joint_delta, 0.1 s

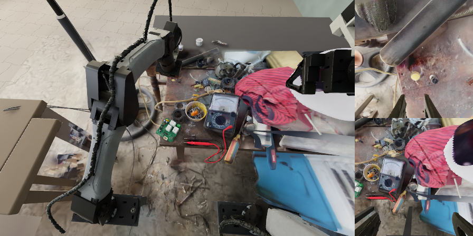R joints -12 77 98 -82 -6 -12, 279 -274 323, 49 0 -87, 1 -100 1, 93. L joints -18 147 134 -58 -2 -6, 544 62 54, 32 -6 -95, -20 -98 0, 25. Camera 61 -4 564, 45 5 -89, 6 -100 -2

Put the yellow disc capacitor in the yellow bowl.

R500500500500500500501 L497536518517500498499
